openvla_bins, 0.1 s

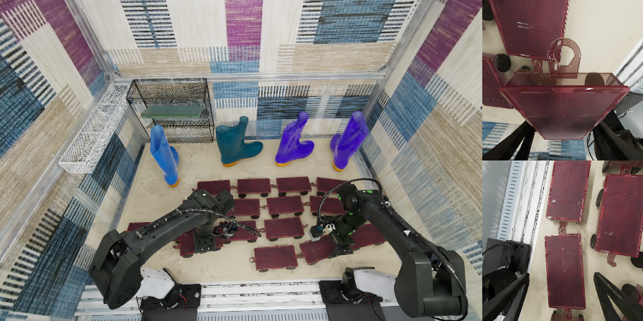R 293 292 765, -41 72 56, -23 -68 70, 92. L -138 282 768, -20 64 74, 21 77 -60, 75. Camera 879, -2 -63 -78

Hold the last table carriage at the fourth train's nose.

128 128 128 128 128 128 255 111 119 135 128 129 130 187
